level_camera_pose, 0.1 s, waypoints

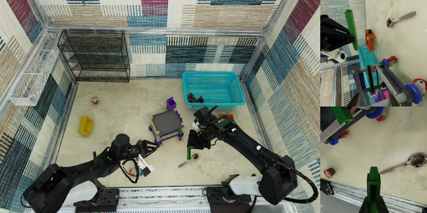R 153 843 364, -41 91 1, 91 40 -11, 12. L -11 850 357, 90 32 31, -33 94 -1, 34. Camera 982, 1 82 57, 100 -1 0
R538711341459591501591540489012 L497713339590532531467594499034

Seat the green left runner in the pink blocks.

R541710345452588498586547482000 L503711338580545540453588493034
